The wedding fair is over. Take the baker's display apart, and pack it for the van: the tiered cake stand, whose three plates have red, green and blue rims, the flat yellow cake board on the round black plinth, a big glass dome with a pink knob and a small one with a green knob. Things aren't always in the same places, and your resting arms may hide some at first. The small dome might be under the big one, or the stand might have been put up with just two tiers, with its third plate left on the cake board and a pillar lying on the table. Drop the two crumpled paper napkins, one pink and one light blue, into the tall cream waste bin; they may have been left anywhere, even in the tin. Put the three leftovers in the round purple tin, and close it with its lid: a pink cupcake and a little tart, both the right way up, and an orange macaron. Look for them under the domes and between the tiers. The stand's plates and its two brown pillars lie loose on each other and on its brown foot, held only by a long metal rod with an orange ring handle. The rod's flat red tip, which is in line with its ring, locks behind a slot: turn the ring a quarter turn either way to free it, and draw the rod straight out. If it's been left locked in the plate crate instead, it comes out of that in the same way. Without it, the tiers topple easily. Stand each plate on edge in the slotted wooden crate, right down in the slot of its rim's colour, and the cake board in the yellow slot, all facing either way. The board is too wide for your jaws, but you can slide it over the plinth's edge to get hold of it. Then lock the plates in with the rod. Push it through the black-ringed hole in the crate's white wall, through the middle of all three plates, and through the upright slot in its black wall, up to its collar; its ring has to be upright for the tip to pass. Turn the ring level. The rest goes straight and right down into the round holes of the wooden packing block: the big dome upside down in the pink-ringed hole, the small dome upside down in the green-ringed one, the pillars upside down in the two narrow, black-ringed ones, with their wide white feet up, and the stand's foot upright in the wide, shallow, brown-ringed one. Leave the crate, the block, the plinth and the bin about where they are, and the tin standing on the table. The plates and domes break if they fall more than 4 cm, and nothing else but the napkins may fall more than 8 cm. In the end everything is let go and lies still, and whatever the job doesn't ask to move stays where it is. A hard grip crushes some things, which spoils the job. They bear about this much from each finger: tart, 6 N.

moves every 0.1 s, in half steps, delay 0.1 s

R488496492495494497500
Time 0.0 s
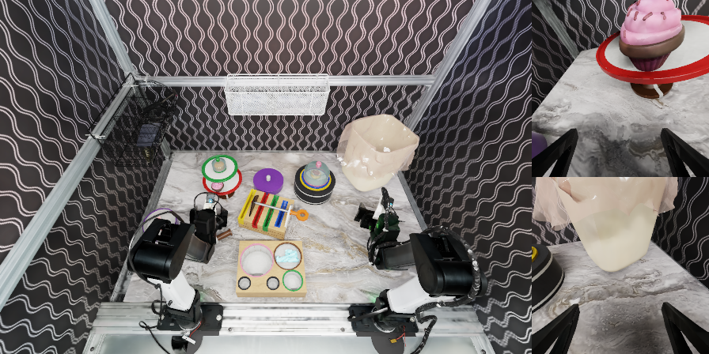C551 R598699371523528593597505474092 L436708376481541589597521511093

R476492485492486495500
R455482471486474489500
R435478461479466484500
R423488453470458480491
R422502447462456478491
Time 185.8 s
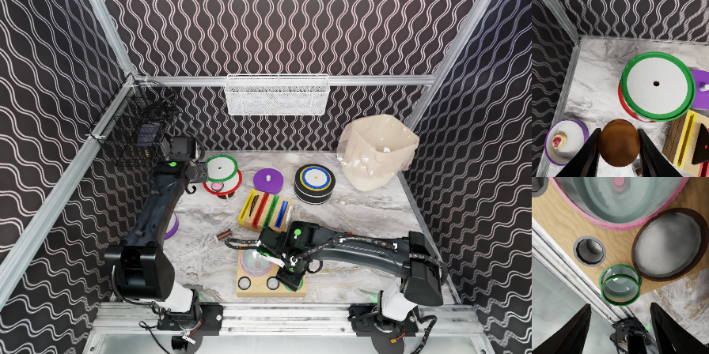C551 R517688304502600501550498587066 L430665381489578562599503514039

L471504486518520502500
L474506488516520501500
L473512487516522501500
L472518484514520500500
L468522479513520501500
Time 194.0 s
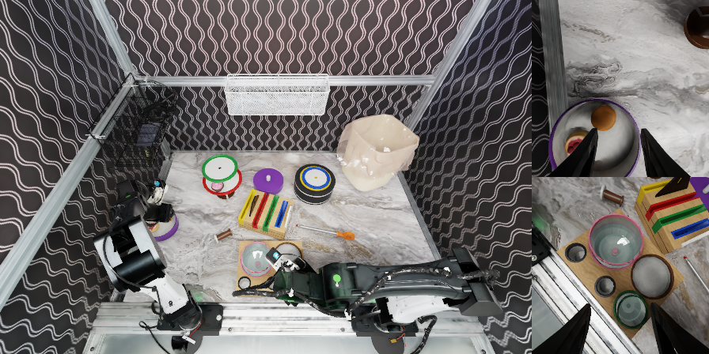C551 R508682302459576551568488572066 L400701364511588546599492492048

R457456522541528562500 L544472490506468468500
R460452522541528565500 L545468500512466463500
R461450520540528567500 L540462516519466460500
R464452519540528567500 L536456528523466460500
R472456518530524553500 L532452535527468458500
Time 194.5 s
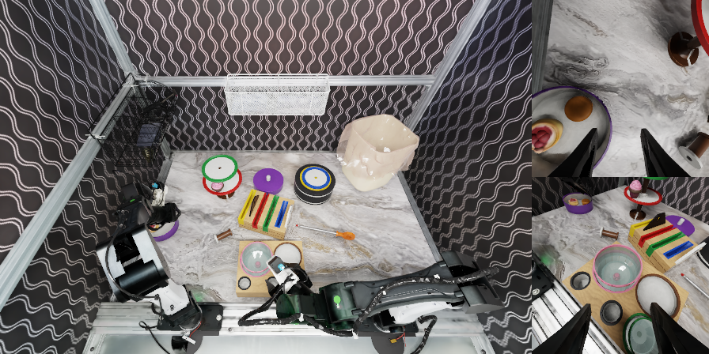C551 R502682303448550569577492564066 L407700364519584552595471512048

R481460514520518539500 L533448538530470457500
R490460512512514529500 L530444538531472456495
R496470509508510522500 L529442540529474455495
R500478507506508516500 L527438539530478453500
R501484506506506513500 L528438537530480453500
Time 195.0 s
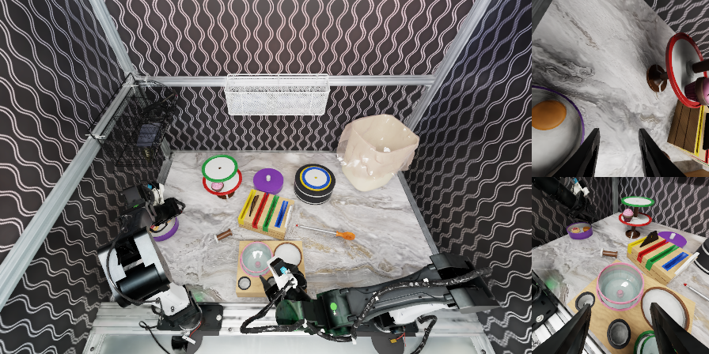C551 R499679304446538575581498559066 L413696370528570565580445525043

R502486504505506510500 L529436533529484452500
R502490501503504507500 L529434533530488450500
R500492500 L528430530530492450500
R500496500 L529432526528494449500
L529434521526498448495
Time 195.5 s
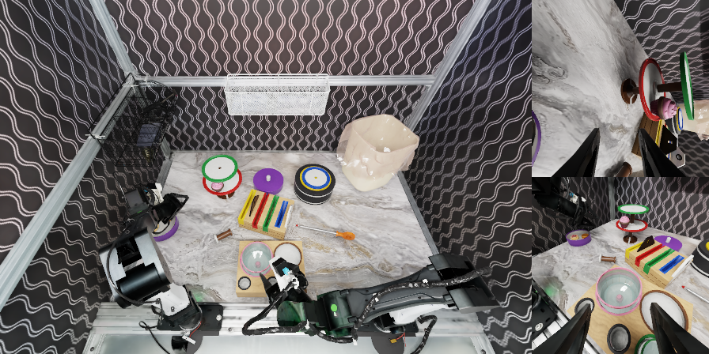C551 R499678305447534577582499557066 L419691374540552575555420526043

L529436518525502447495
L528438516523508446500
L527444513520512446500
L526450507517516447500
L524452504516520449500
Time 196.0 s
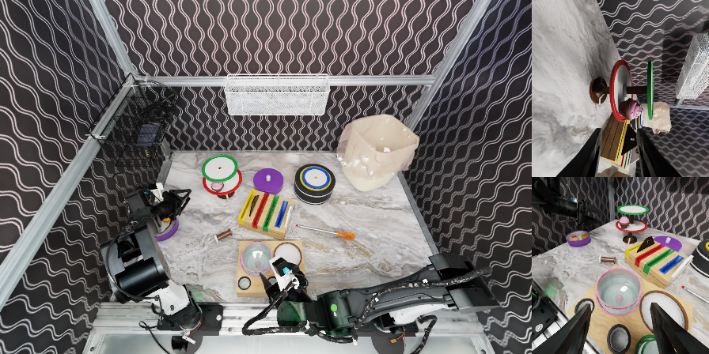C551 R499678305447534577582500557066 L425684377555529578524405518039

L518452505518526454500
L516454505517528459500
L505456515522528469500
L498454522526528481500
L494454525529520492500
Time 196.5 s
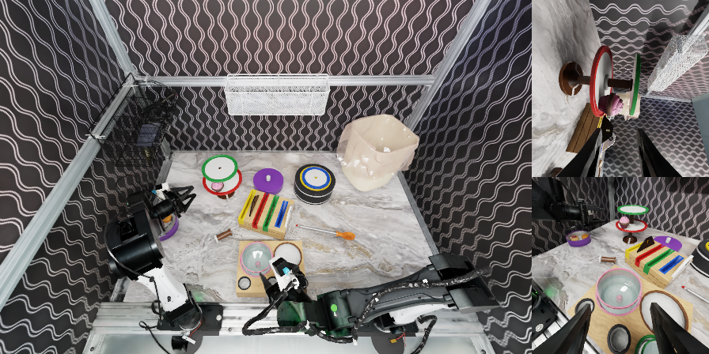C551 R499678305446534577582500557066 L427683380571508570497401514039

L493446526531514503500
L502446523528508508500
L509458520521504509500
L511470519515502507500
L511480519510500507500
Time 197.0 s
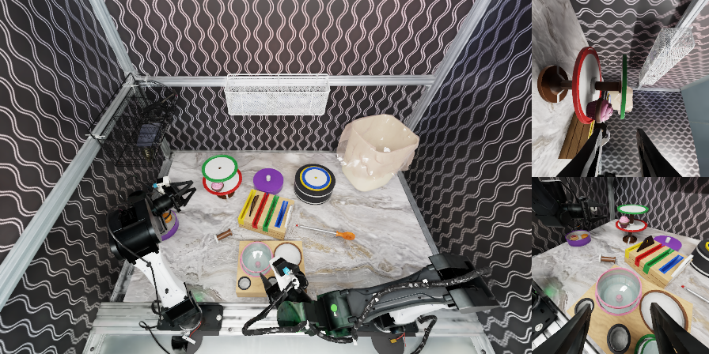C551 R500678305447534577582499557066 L428679383575500566496400505039

L505482522510498507500
L504484524508496505500
L501486524508494505500
L497490519507494504500
L492490516507494504500
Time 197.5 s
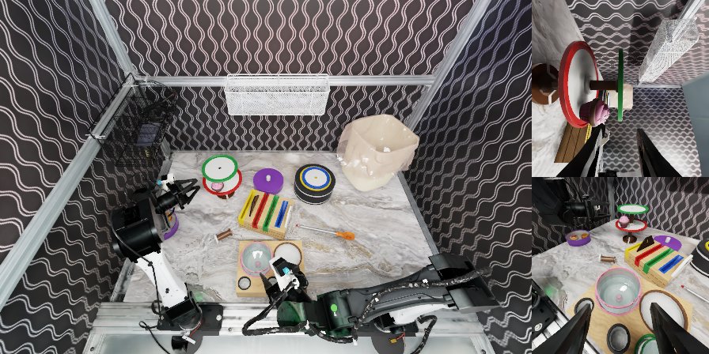C551 R500678305447534577582499557066 L431678385576500565497400503039

L489490517507494504500
L490490515507494504500
L490490515507494504500
L492492512505494503500
L496496507
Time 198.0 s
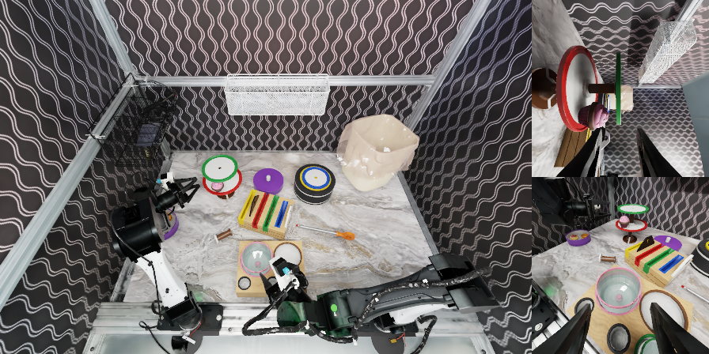C551 R500678305447534577582499557066 L430677386575499566498400501039

L498498503
hold
hold
hold
hold
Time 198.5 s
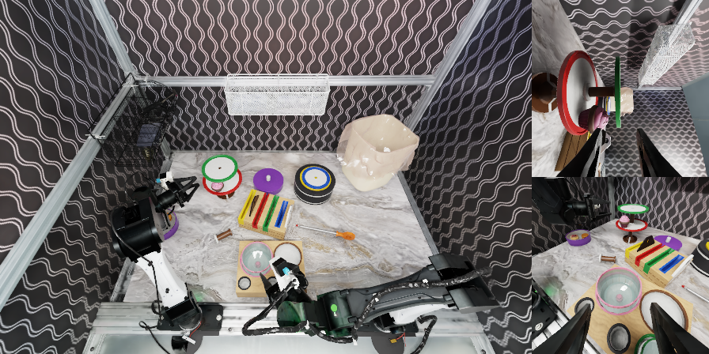C551 R500678305447534577582499557066 L430677387574499567499400501039

L505498503
L511500509
L523500520
L528504527
L521506523
L515508521
L510508518
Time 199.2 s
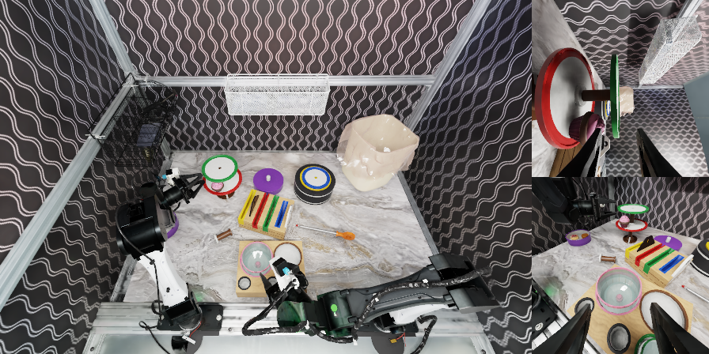C551 R500678305447534577582499557066 L435677391575499566499400500039

L511506519
L512506518
L511506516
L510506514
L510506514
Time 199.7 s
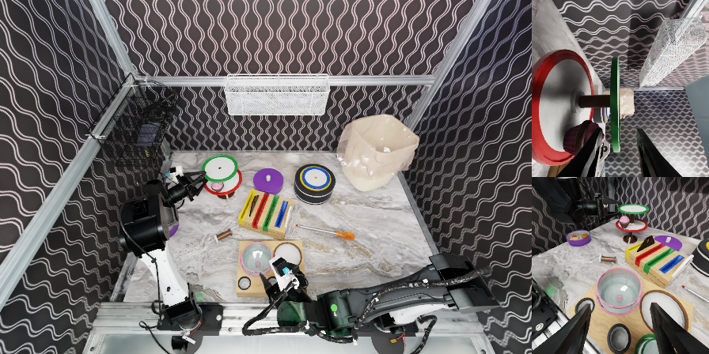C551 R499678305446534577582500557066 L438677394575499566499400500039

L507506512
L503506509
L500506504
L499504502
L499504502
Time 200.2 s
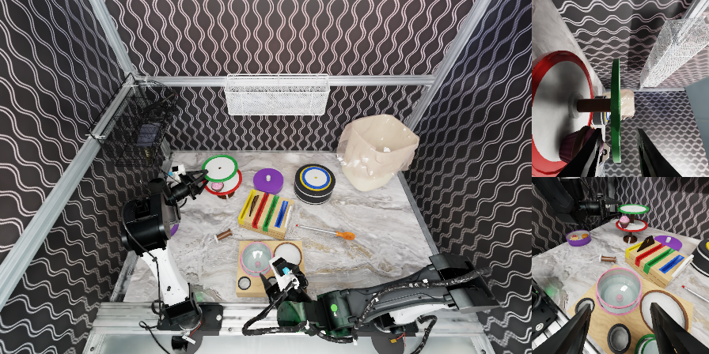C551 R499678305446534577582500557066 L439677395574500567499400501039

L499504502
hold
hold
hold
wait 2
L500500500500500500475
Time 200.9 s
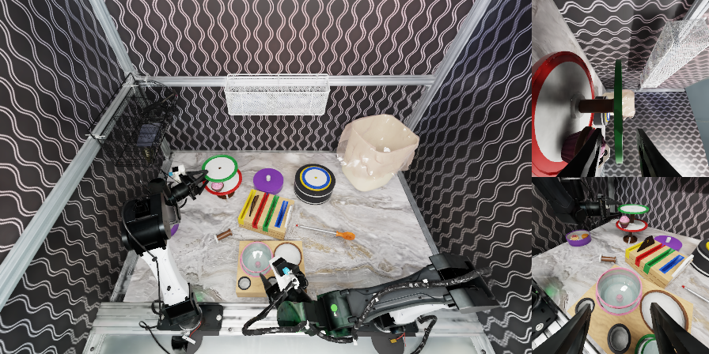C551 R499678305446534577582500557066 L439678396574500567499400501039

L500500500500500500475
L501500498500500500488
L501500498
hold
hold
L500500500500500500486
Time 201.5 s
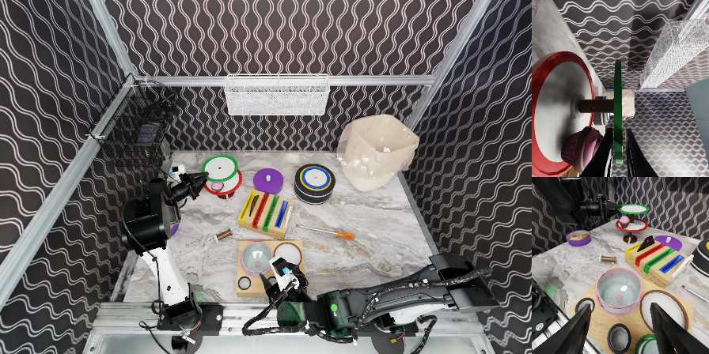C551 R499678305446534577582500557066 L439678396574500567499400501014

L500500500500500500486
L501500498500500500494
L501500498501500498494
L501498498501500498494
L501492503503500499494
L500486507
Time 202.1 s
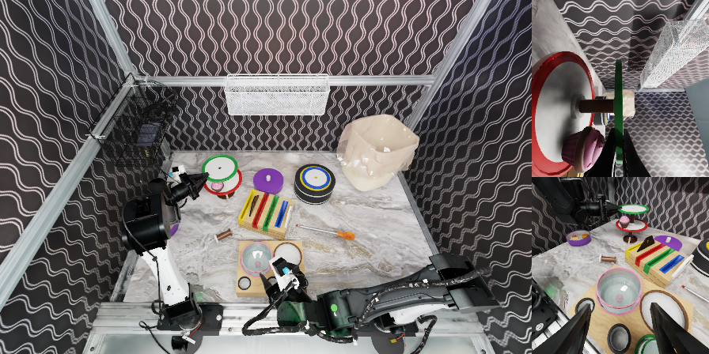C551 R499678305446534577582500557066 L439678396574500567498400501007

L500480512506500499494
L499474516507500500494
L498466511
L498458503502500501494
L503452495
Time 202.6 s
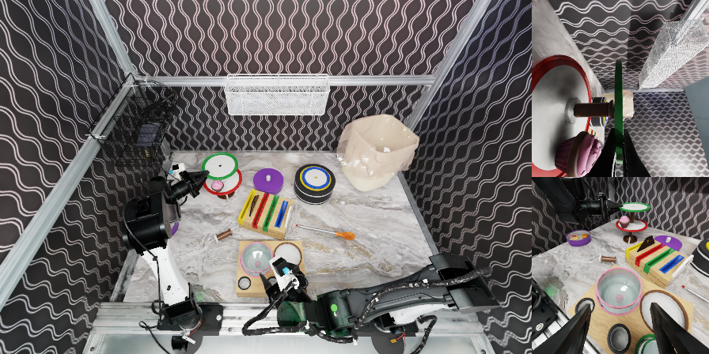C551 R499678305446534577582500557066 L439677397574499567498400501007

L508440491
L528424482509500501494
L546422477511500502494
L570420465510500499494
L584418454509500497494
